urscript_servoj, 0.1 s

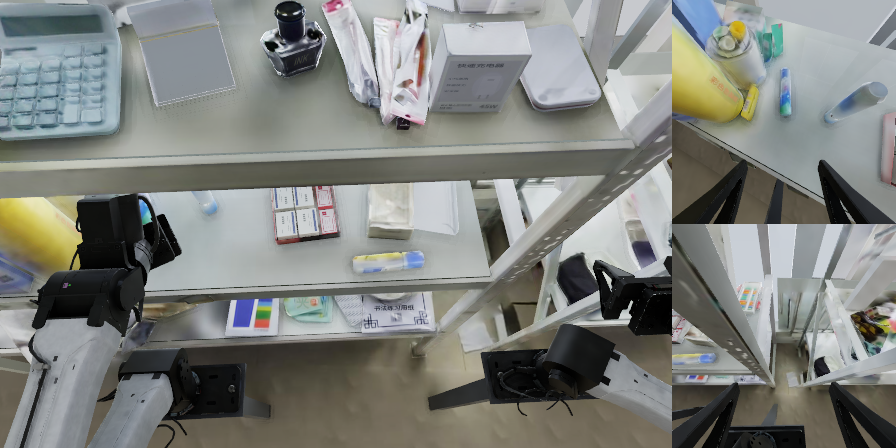R joints 52 9 53 -91 42 34, 109 -356 238, 84 -1 -54, 0 -100 2, 95. L joints 0 41 33 -43 -18 -18, 223 363 148, 60 31 -73, 42 -91 -4, 75. Camera -66 55 763, 44 -2 -90, -5 -100 0
servoj([0.9102, 0.1519, 0.9195, -1.5826, 0.7379, 0.5934]) # right
rq_move(0) # right
servoj([-0.0002, 0.7170, 0.5821, -0.7469, -0.3154, -0.3094]) # left
rq_move(52) # left

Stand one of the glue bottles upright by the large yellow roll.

servoj([0.1599, 0.9619, 0.5857, -0.4627, -0.1515, -0.2289]) # left
rq_move(72) # left
